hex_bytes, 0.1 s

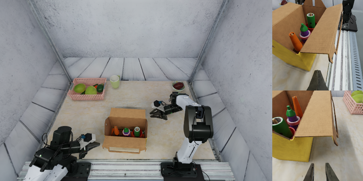R 107 731 435, -88 47 -5, -5 1 100, 20. L -202 707 235, 84 47 26, 29 1 -96, 0. Camera 875, 0 75 66, 100 -1 0

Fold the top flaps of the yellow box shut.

800800800800800800DBB7FE809801800800800FFF
